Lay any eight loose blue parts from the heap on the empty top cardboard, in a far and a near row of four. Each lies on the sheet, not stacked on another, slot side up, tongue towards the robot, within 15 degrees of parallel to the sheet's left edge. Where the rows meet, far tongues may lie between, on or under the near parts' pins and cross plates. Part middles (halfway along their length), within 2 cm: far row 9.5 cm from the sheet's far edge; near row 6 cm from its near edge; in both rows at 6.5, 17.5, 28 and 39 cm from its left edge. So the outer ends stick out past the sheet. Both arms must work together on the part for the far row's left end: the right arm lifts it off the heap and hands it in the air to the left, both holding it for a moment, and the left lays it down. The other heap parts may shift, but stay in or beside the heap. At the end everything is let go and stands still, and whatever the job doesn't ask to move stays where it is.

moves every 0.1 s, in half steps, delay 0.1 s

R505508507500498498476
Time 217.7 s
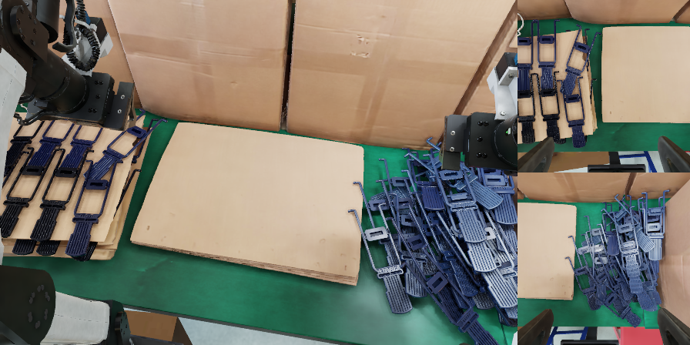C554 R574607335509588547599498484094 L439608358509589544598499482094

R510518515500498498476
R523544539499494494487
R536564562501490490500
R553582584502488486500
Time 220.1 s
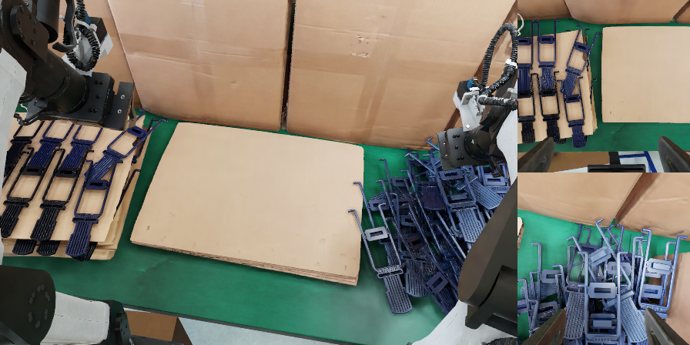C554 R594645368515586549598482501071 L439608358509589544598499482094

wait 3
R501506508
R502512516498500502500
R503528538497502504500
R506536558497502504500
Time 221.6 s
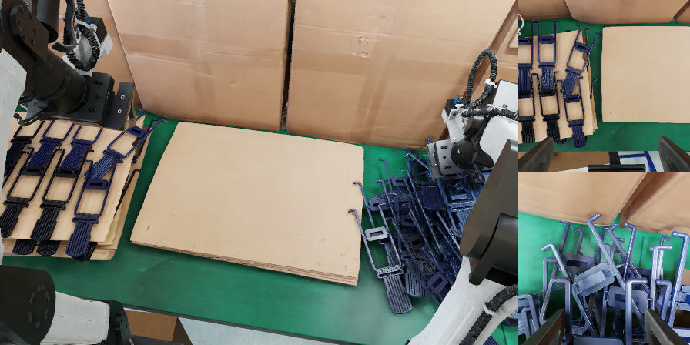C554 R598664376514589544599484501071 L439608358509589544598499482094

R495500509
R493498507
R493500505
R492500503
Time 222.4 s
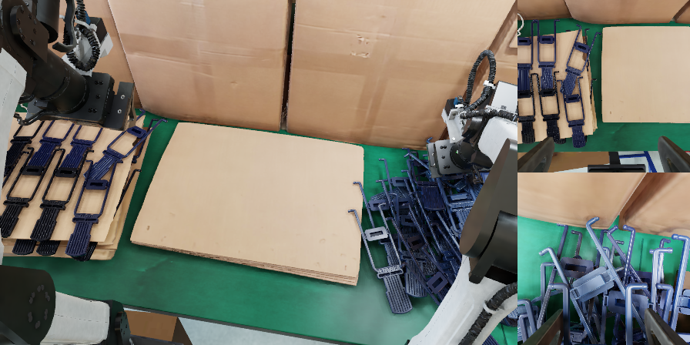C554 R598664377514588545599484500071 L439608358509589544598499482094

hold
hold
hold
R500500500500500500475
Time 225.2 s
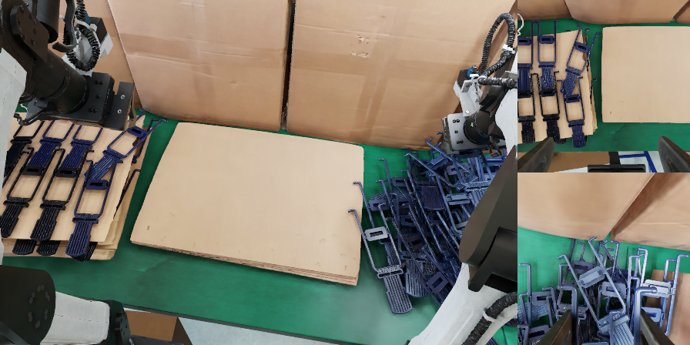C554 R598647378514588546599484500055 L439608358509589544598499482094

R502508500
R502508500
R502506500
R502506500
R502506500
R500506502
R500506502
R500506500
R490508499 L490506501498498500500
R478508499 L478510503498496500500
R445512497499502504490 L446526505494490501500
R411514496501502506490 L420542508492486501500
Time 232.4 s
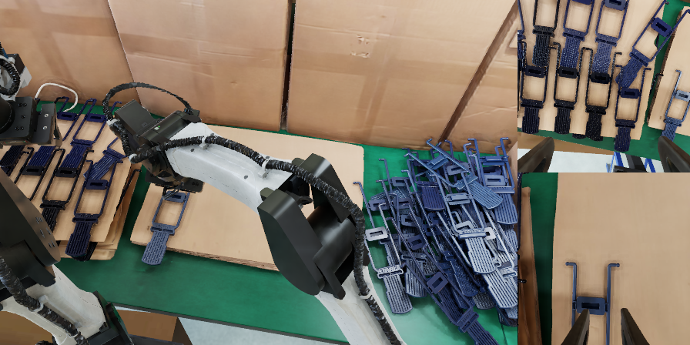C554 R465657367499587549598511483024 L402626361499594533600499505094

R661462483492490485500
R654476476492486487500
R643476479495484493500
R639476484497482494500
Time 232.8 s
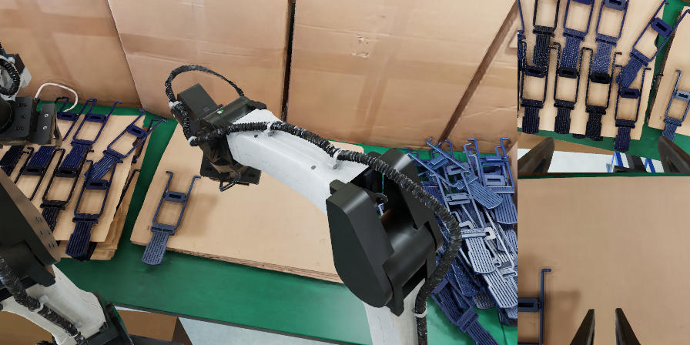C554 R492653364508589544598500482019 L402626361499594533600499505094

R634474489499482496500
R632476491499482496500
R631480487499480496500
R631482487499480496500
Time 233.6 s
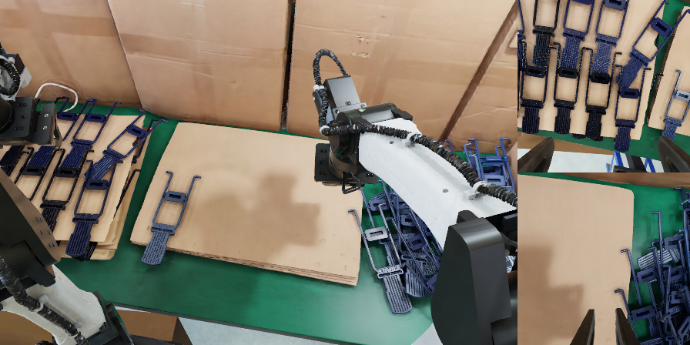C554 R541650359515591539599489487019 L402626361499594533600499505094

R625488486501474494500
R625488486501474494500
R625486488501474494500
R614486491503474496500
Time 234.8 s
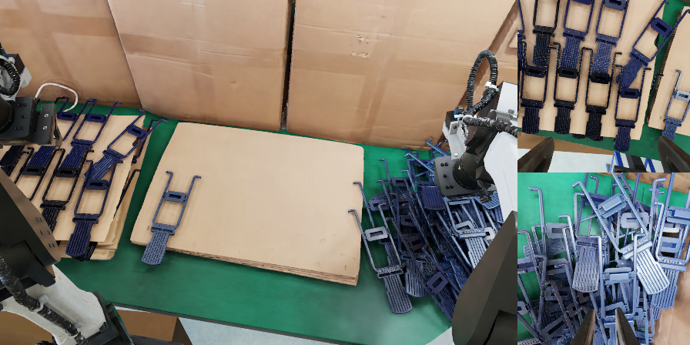C554 R588649352520592534598478500019 L402626361499594533600499505094

R500486518511492505500
R502486518511492505500
R502486518511494505500
R502488516508496503500
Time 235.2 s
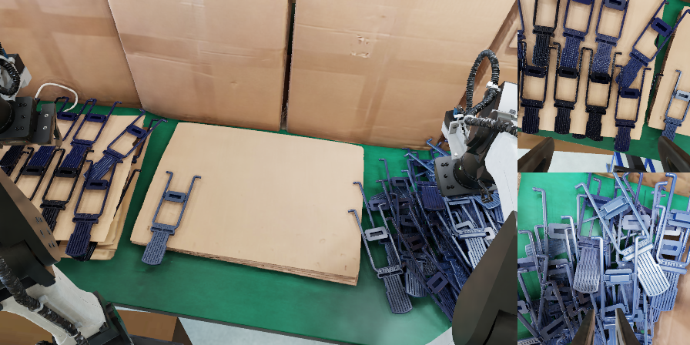C554 R588649353519591536598479502019 L402626361499594533600499505094

R500490512506496501500
R499496506
hold
hold
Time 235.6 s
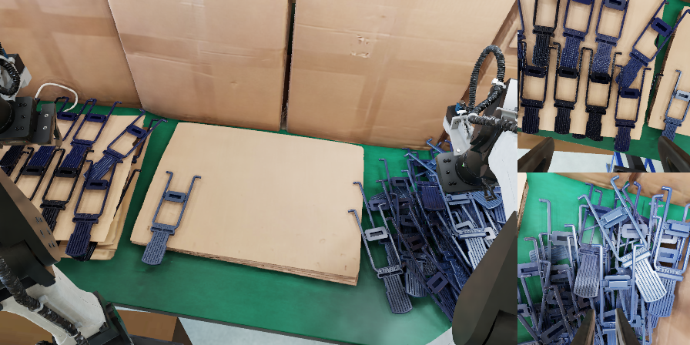C554 R588647354517590539598480503019 L402626361499594533600499505094

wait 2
R501506506500500502500
R502512514501500504500
R505530536499500510500
R505542556500500516500
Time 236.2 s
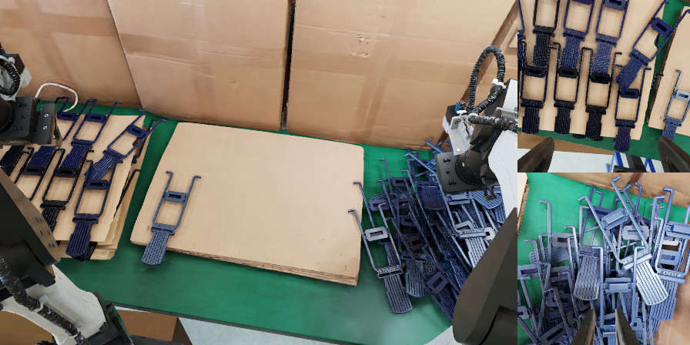C554 R589649356516591539598481503019 L402626361499594533600499505094

R507560556502500516500
R506570544504500514500
R503562524505502509500
R502558512503502506500
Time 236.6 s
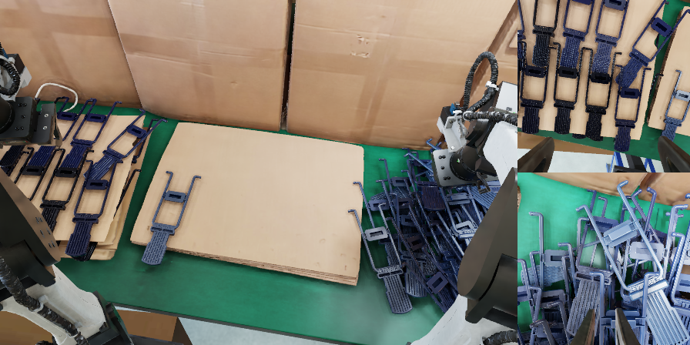C554 R591658364510591539599487505019 L402626361499594533600499505094

R498554500
R497550496
R495538493
R495528491
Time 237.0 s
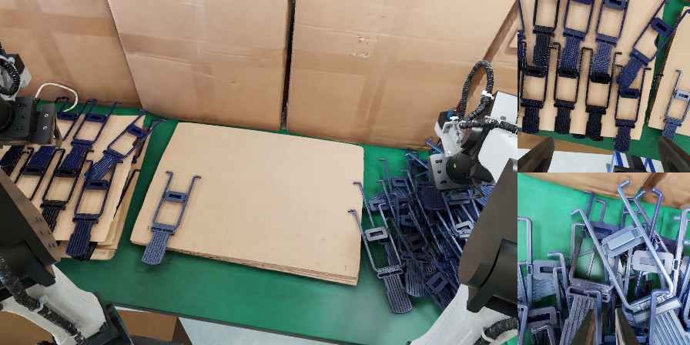C554 R591663366510591541599488505019 L402626361499594533600499505094

R492522489
R492522487495502505500
R490524485495502505500
R490524485495502505500
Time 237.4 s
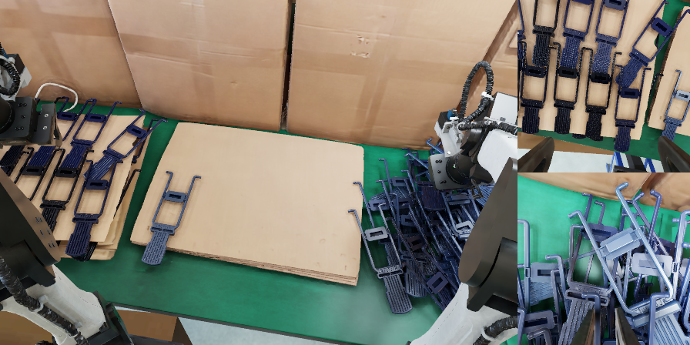C554 R592663367510590542599487504019 L402626361499594533600499505094

R492522485495502505500
R495514491
R497506496
hold
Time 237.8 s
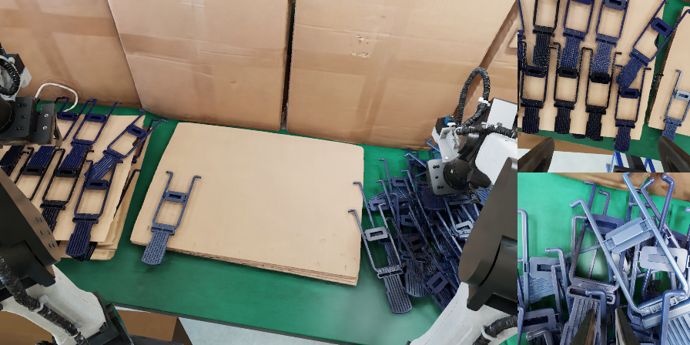C554 R591666365508591540599489504019 L402626361499594533600499505094

hold
hold
R500502498500500500482
R500500498500500500482
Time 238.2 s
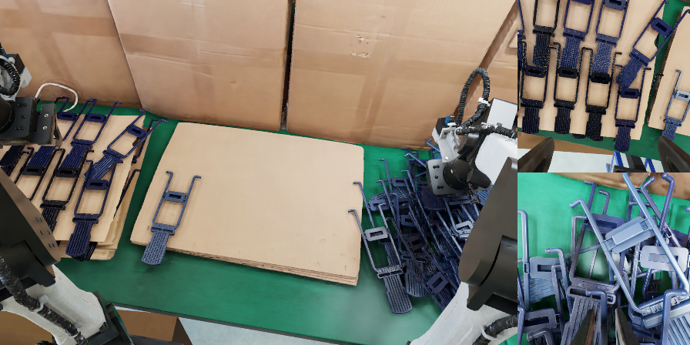C554 R591666365508591540599489504012 L402626361499594533600499505094

R500500500500500500495
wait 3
R500492500
R500486500
R500466500
R500444500
R500418500
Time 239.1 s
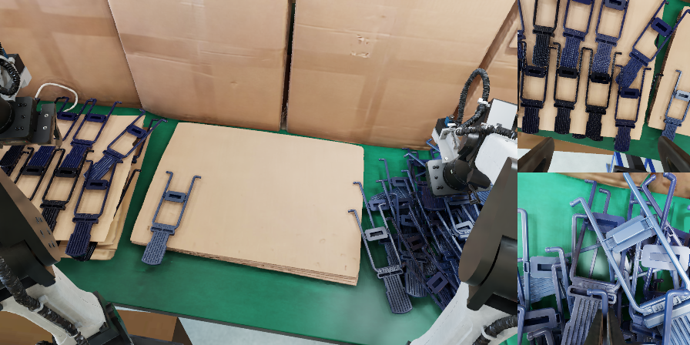C554 R590666365508592539599490504004 L402626361499594533600499505094

R500396502
R500404498
R497416490
R494438487
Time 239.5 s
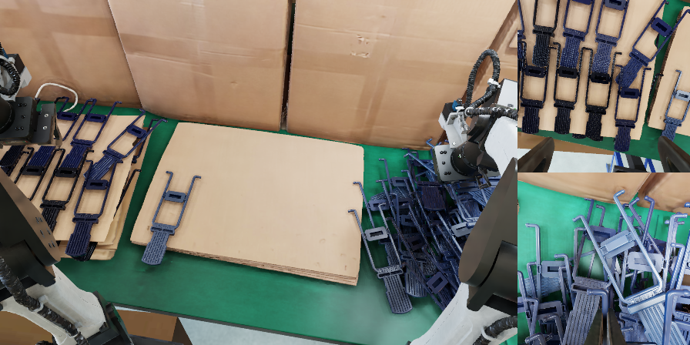C554 R591657366508592539599490504004 L402626361499594533600499505094

R494450489
R497456490
R497454496
R500454498506500497497
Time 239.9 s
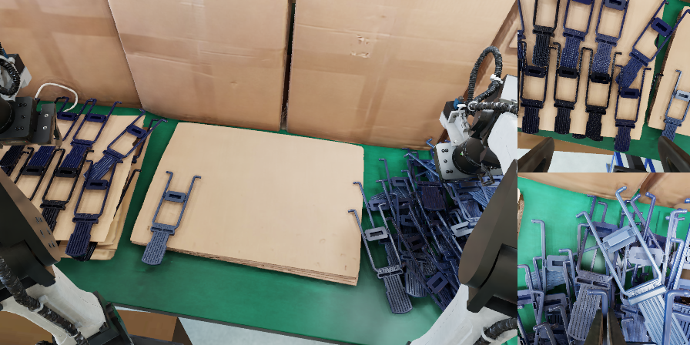C554 R591656365507593537600491504004 L402626361499594533600499505094

R500452500508500497497
R500458500508500497497
R500472500
R500492498
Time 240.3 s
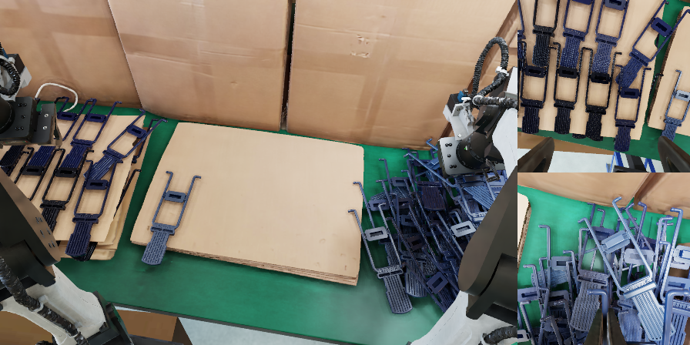C554 R591650365508591540599489504004 L402626361499594533600499505094

R500504498
R500508498
R500506500
R500506502
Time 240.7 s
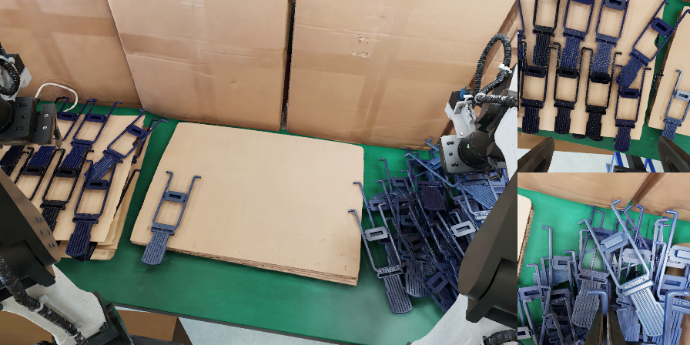C554 R591649365508591540599490504004 L402626361499594533600499505094

R500506502
R500506500
R500506500
R500506502
R500506500
R500506500
R494504503499500504497
R486502504499500506497
R467498508498502518497 L508502501497500496480
R447494513498502529497 L516502500499500492480
R428488518497500541497 L538504501497502480489
R408488520498500549497 L561508502498502470500
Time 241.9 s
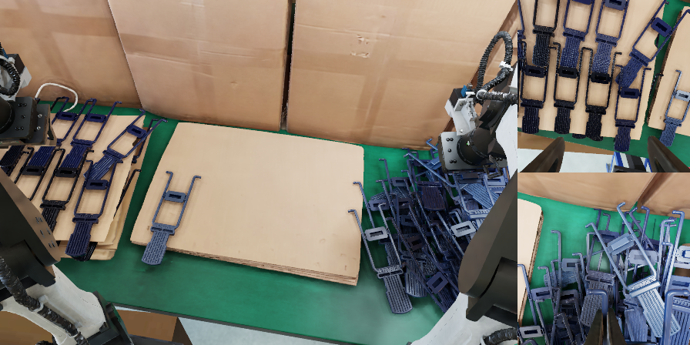C554 R588648366502591541600497501004 L402626361499594533600499505075

R396488520497498555497 L587510505498504456500
R389488517495498557497 L608512508499504446500
R389486519496500559497 L620514506498506438500
R389486517494500559497 L624514506498506436500
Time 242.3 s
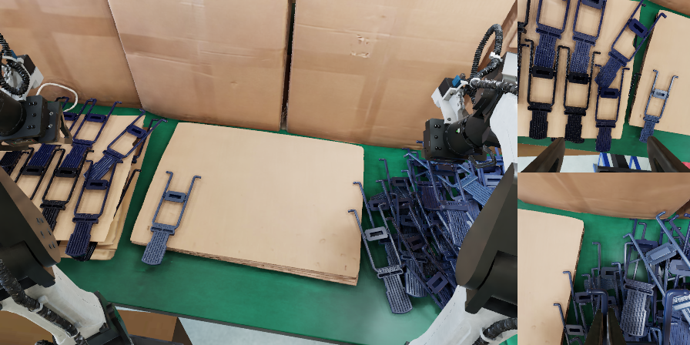C554 R575645369481588543598521501004 L411627362514593533599484505074

R389484519494500559497 L624510504497506434500
R389480519496500559497 L626508506497506434500
R389478519496500561497 L626502506497504432500
R390476520498498561497 L626498506497504432500
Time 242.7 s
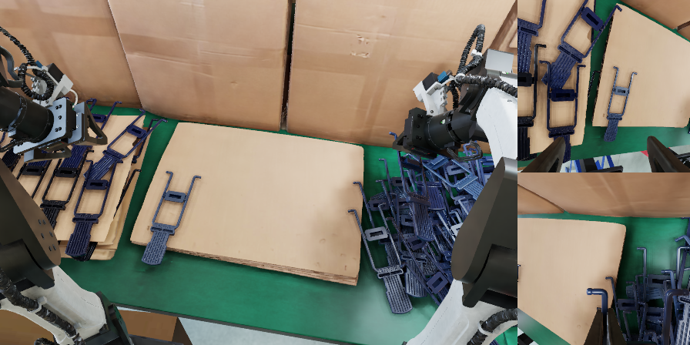C554 R561642372459581542589545500004 L426631362539587531591458503074

R392480522498498561497 L622494510501504433500
R392482526498498561497 L619490513504504435500
R392484524498498561497 L617486517508502434500
R392486524498498561497 L615480519510502436500
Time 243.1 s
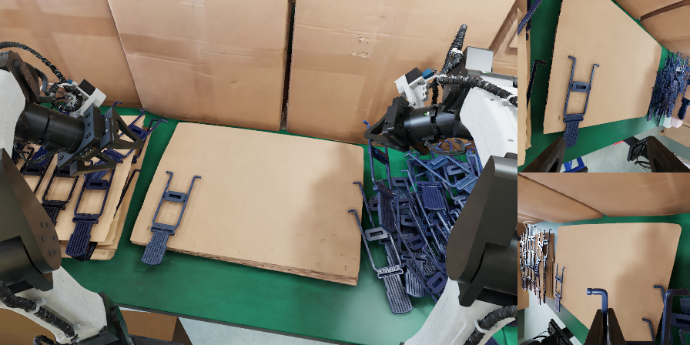C554 R547638375439567543574568499004 L443635361563574525575434505074

R394484526500500561497 L613476519512502436500
R397478528502500560497 L612468520514502436500
R399468529504500560497 L610464522514502436500
R401456529508500559497 L608462522515502433500
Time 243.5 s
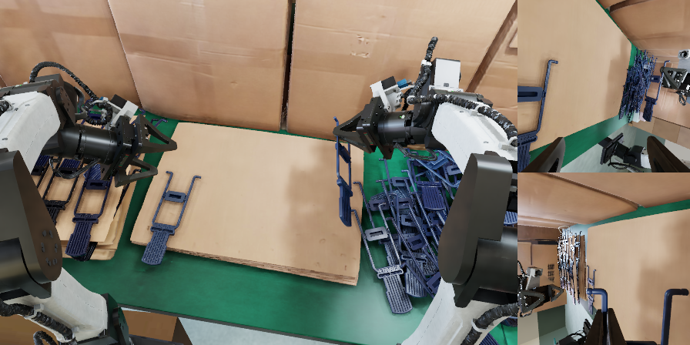C554 R533639378424550542552585494004 L459638361580555523555417508074

R401448529512498559497 L608460522515502433500
R403440529514498559497 L604456523515504433500
R411434528517498554497 L596446526518504437500
R419434527519498550497 L590438528522506439500
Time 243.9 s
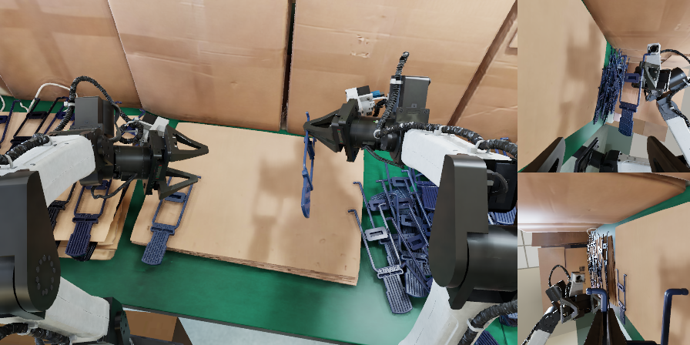C554 R519637381415528544527596490004 L474642362591534525532406512074

R432448523516498542497 L583438519523508445500
R442462518513500537497 L582442511521510447500
R459470509510500527497 L571450503518512455500
R471474506511502521497 L560450496519512461500
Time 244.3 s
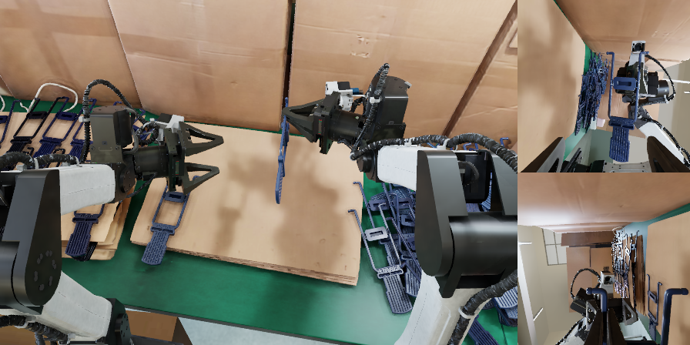C554 R509631385411509544507600493004 L482641366595517527515402511074

R482482504510504513497 L543446490520510469500
R488492504509504507497 L527444492523508479500
R490502501506502503497 L513448494522504487500
R490506503 L509462495519504493500
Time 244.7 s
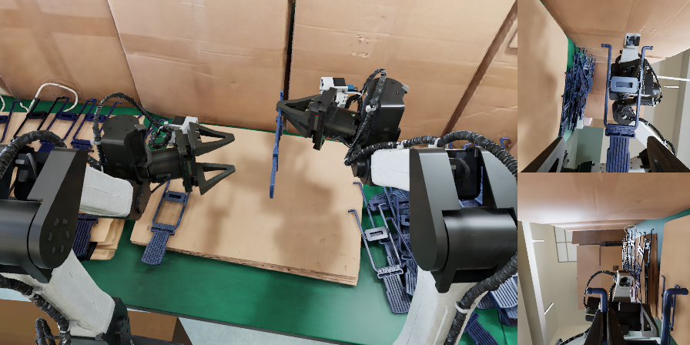C554 R507628385410502543500600496004 L487639366597505525503400509074

R490510503 L509476493514504496500
R490512503 L509482493512504496500
R492510501 L509484493512504496500
R496506501 L507486493512504498500
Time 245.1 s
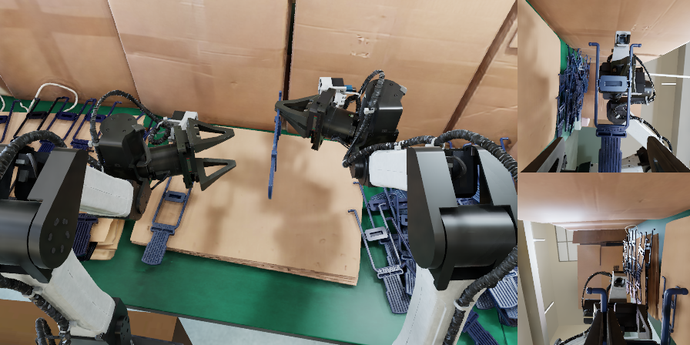C554 R506628385410501543500600497004 L488636366597502525501400506074

L503492496508504499500
hold
hold
hold
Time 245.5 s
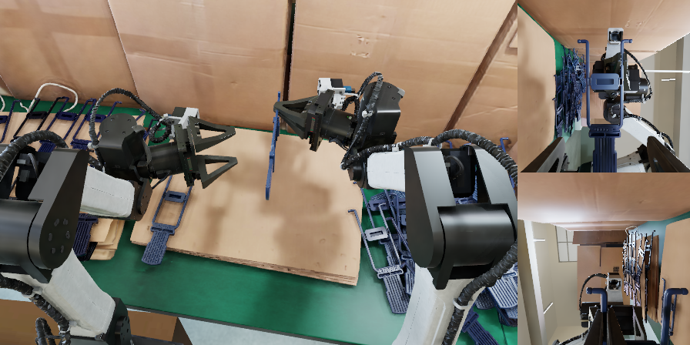C554 R506628385410501544500600498004 L488634366597500525500400501074

L502504498
hold
hold
hold
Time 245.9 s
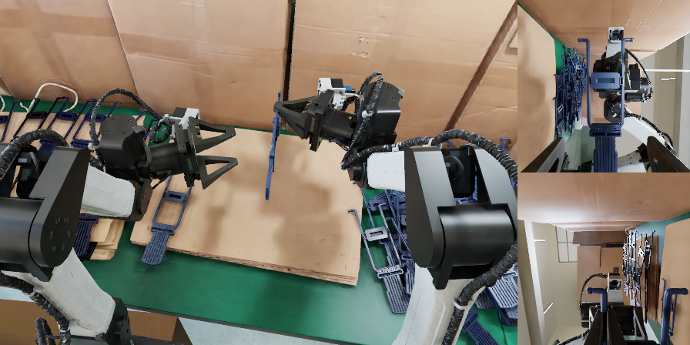C554 R506628385410501544500600498004 L489635365597500524500400502074

hold
L512500498
L524498495500502498500
L551498491499502496500
L572498493499502492500
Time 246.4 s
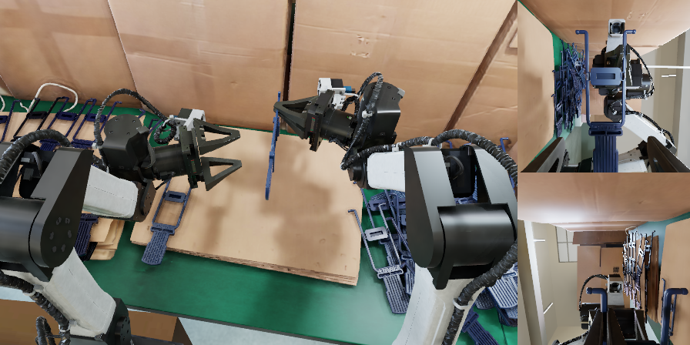C554 R506629385410501544500600498004 L492635363598500520500400502074

L572496499499496494500
L560492508501490496500
L539484521503484496500
L530484526503484496500
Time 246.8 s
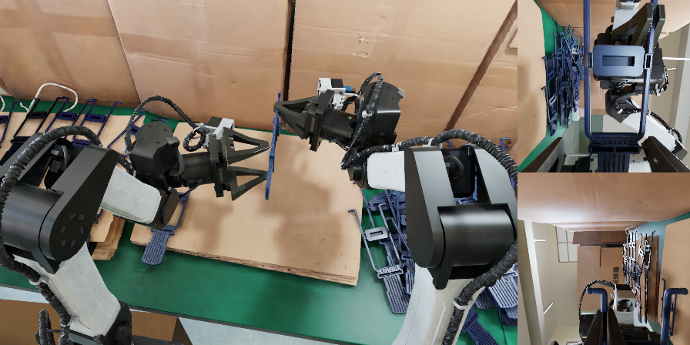C554 R506629385410501544500600498004 L504636359599499514499400504074

L516484528504484497500
L506482529506486497500
L500482528506488497500
L499482526506490497500
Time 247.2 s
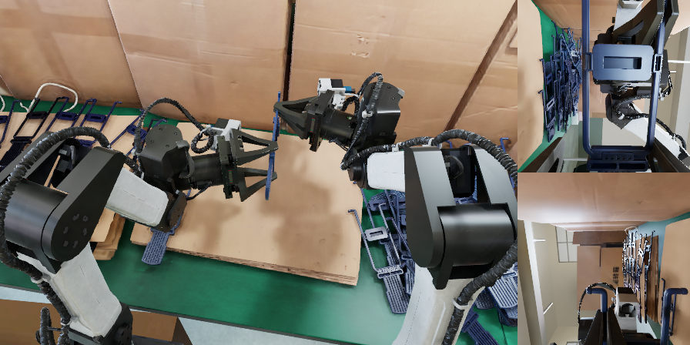C554 R506629385410501544500600498004 L507637359599499516499400504074

L499482524506490497500
L499482524506490497500
L499486520504492497500
L500490512
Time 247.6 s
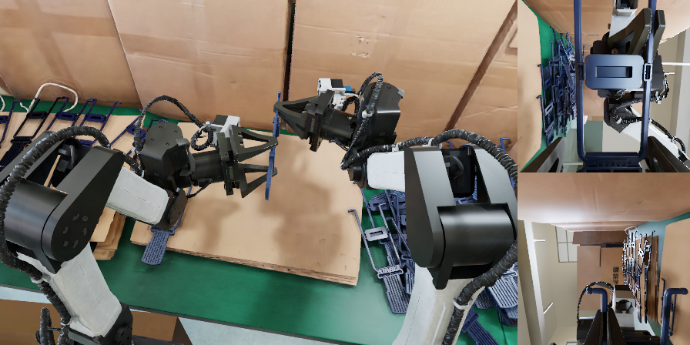C554 R506629385410501544500600498004 L507635361598498519498400503074

L499494506
hold
hold
hold
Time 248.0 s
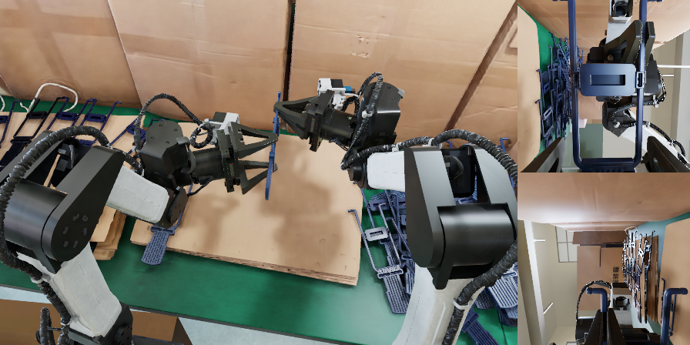C554 R506629385410501544500600498004 L507635362598498521498400502074

hold
L500498500500502500471
L500498498500502500471
L500498498500502500485
L500500498500502500491
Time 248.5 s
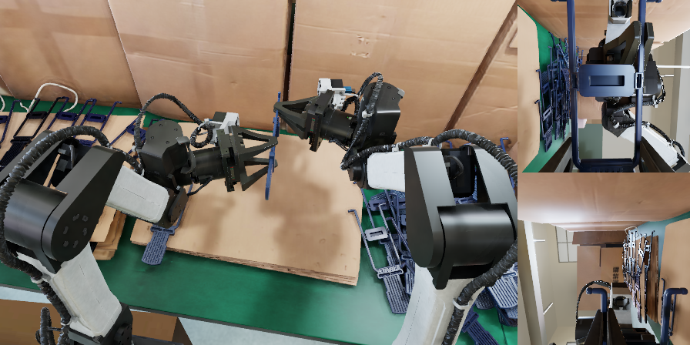C554 R506629385410501544500600498004 L507635362598498521497400502055

L502500498500502500491
L502500498500502500491
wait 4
R500500500500500500517
R500500500500500500517
R500498500500500500513
L499504496
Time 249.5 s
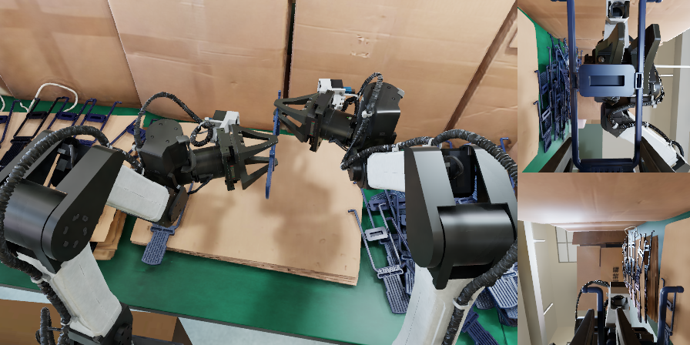C554 R506629385410501544500600497020 L507634363598497521497400502055

L499504496
L497504496
R512496498 L497504496
R524498499 L499504496
R562500494 L499504496
R593502488 L500504498
R609506482504496487540 L494506501501500504490
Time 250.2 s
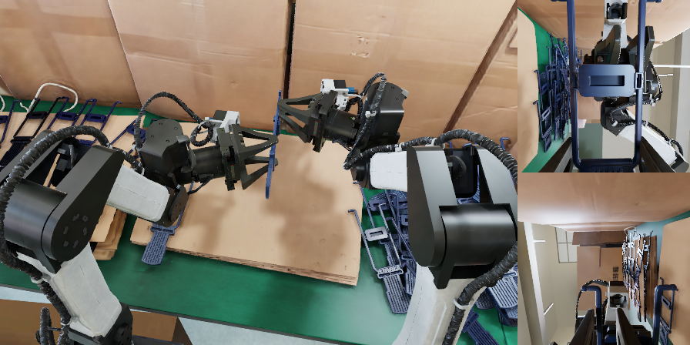C554 R510629385411501545500600497020 L507634363598497521497400502055

R598504475507490475540 L490510503501500510490
R574502468511482460530 L479518511503500522490
R562486466516476454511 L468520520506500531490
R559486460518474449506 L458518530511500541490
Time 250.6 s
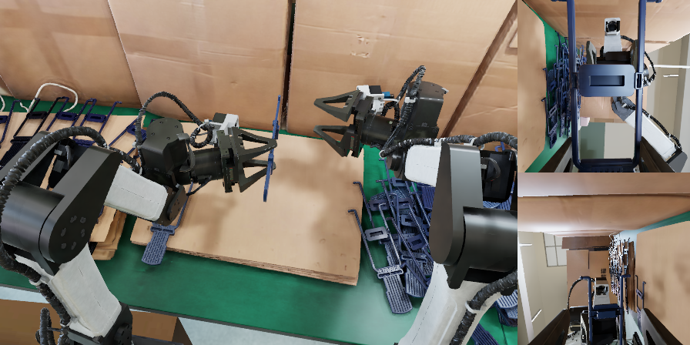C554 R526634385412513545512599496066 L505637363598503520502400503055

R564504449511474448500 L454526530512502549490
R567518443507474445500 L451542525507504556490
R573530444504476441500 L448554517502506560490
R574546446500478439500 L445558511500506561490
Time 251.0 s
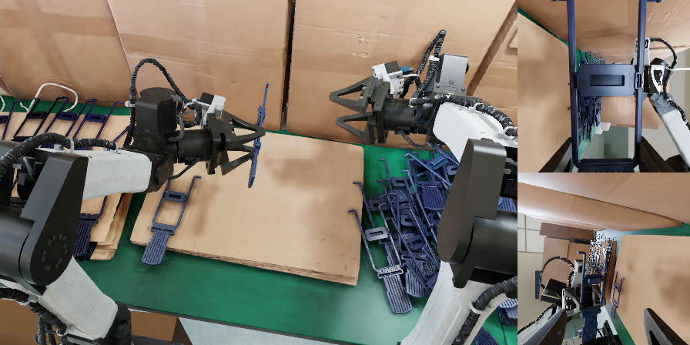C554 R535630385414529541536593510069 L499637371595521523523403495055

R567548443496478442500 L441558510502506562490
R558542448495478446500 L437564510500504564490
R557532458497480448500 L435572513498504565490
R564528467501482447500 L435572511496504565490
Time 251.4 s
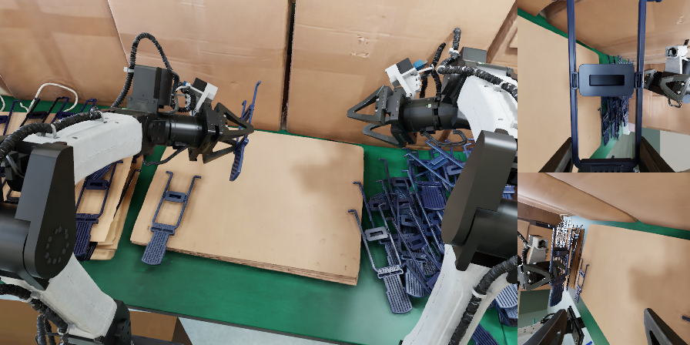C554 R545636381423553535561577517069 L492641376586544524548413489055

R571526473501484447500 L433568511496504565490
R576526480501484447500 L431560513498504565490
R579526484501484447500 L429556515500504564490
R581526485501484449500 L427554516500504564490
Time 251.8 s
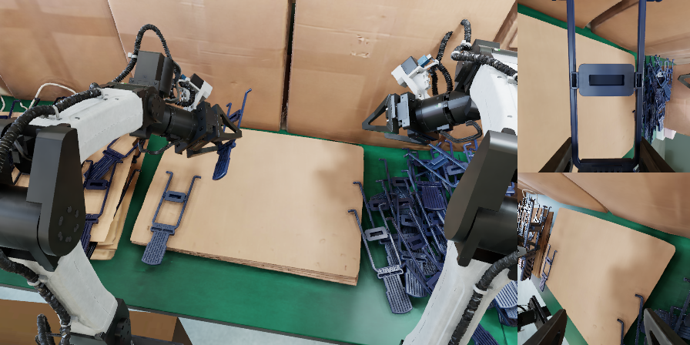C554 R555639379438571532578557526069 L484648381571566525570430486055

R583526487501486449500 L426554518500502564490
R588524491503486447500 L426550518500502564490
R590524494503486447500 L426548518500502564490
R593524500505486447500 L426546520500502564490
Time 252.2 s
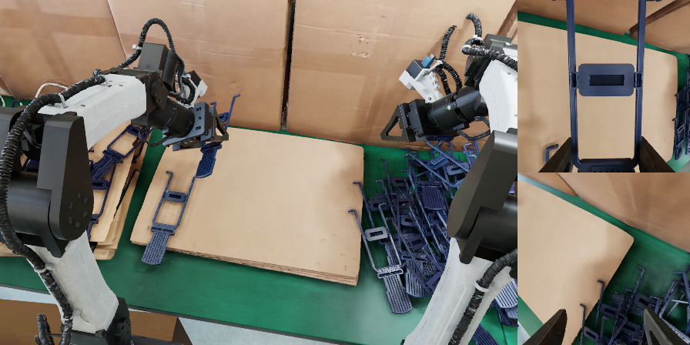C554 R566643378456584531588534534069 L476654386550582528586452484055

R598522505507486447500 L424546522501502566490
R600520511509488444500 L428546522500504564490
R603520517511488444500 L434546519500504564490
R597520518511488446500 L447556515499504553490
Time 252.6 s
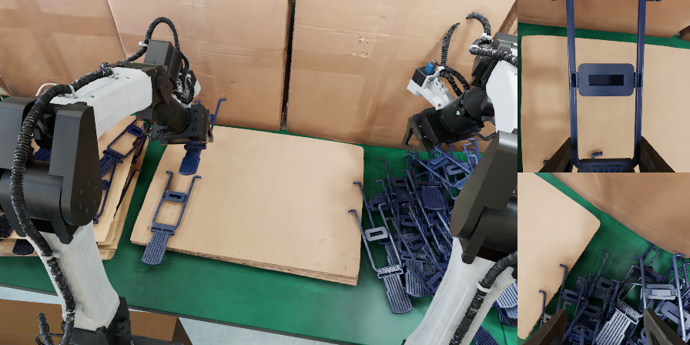C554 R578647378477592530591509541069 L466660392527591532596478483055

R589522515510488450500 L457564514497504541490
R576516510508490457500 L469562512498504529490
R566506512509492462500 L479560513498504518490
R554496511510496470500 L487550506500502514490
